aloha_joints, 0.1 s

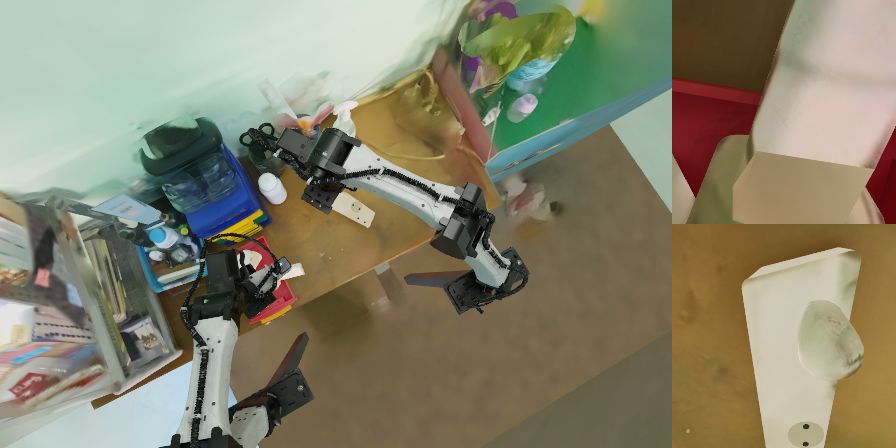R joints 33 131 127 -85 0 4, 372 -64 114, 1 1 -100, 50 -87 0, 78. L joints -19 91 54 -46 12 62, 258 186 42, 5 -23 -97, -99 -15 -2, 55. Camera 189 23 928, 13 -7 -99, -48 -88 0
[-0.335, 1.585, 0.935, -0.798, 0.205, 1.080, 0.59, 0.584, 2.289, 2.220, -1.486, -0.004, 0.066, 0.83]

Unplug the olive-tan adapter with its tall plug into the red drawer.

[-0.334, 1.563, 0.935, -0.819, 0.202, 1.031, 0.15, 0.584, 2.289, 2.220, -1.486, -0.004, 0.066, 0.83]
